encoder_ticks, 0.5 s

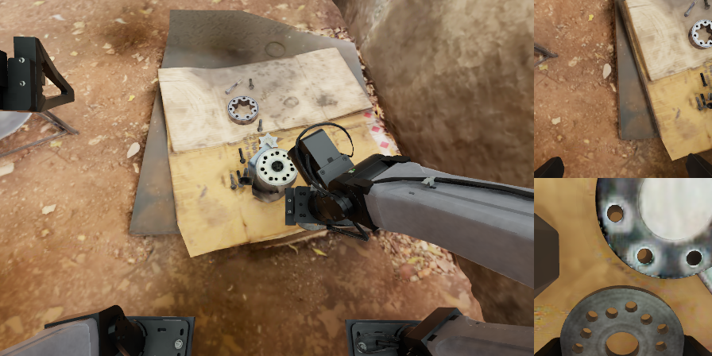R joints 34 88 42 -29 5 34, 241 -87 23, 25 8 -97, 0 -100 -8, 84. L joints 13 76 99 -84 7 11, 274 285 321, 48 0 -88, 1 -100 0, 92. Camera 56 0 547, 44 2 -90, 1 -100 -1
2434,3049,2531,1715,2105,2431,84,2195,2910,3170,1094,2126,2172,92

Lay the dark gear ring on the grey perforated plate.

2437,3024,2552,1670,2107,2429,92,2195,2910,3170,1094,2126,2172,92
